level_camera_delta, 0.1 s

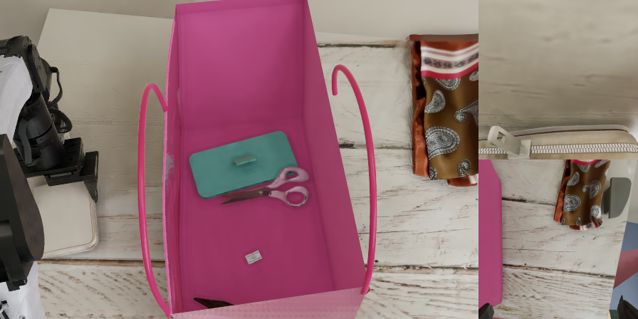R 296 499 220, -3 88 47, 100 -1 9, 92. L -270 787 297, 9 92 -38, 98 -2 18, 90. Camera 802, 0 91 42, 100 0 0

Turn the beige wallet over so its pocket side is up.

R500500500 L497496511504498502501
